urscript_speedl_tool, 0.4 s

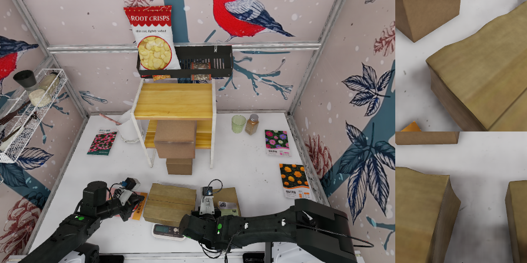R 4 792 306, -19 63 75, 98 18 10, 0. L -222 788 339, 67 54 52, 65 -8 -75, 0. Camera 876, -1 76 65, 100 1 0

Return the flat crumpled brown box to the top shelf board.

speedl(in_tool([0.002, -0.049, 0.014, 0.02, 0.00, 0.01]), a=5) # right
rq_move(255) # right
speedl(in_tool([0.013, 0.044, 0.024, -0.05, 0.00, 0.03]), a=5) # left
rq_move(255) # left
